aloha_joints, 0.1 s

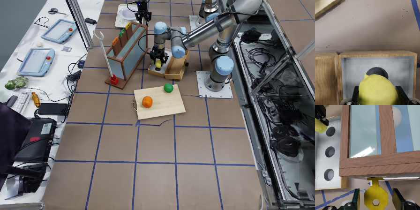R joints 96 -72 94 -110 -61 -59, 551 -47 189, -11 48 -87, 88 -35 -31, 51. L joints -89 -93 -126 -51 90 -68, 430 251 84, -1 0 -100, 94 -33 -1, 53. Camera 457 1128 1017, -2 -49 -87, -100 -2 4
[-1.547, -1.626, -2.198, -0.885, 1.574, -1.192, 0.60, 1.680, -1.249, 1.641, -1.919, -1.066, -1.029, 0.58]

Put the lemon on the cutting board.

[-1.438, -1.539, -2.134, -1.035, 1.575, -1.076, 0.16, 1.533, -1.292, 1.992, -2.412, -0.665, -1.020, 0.58]
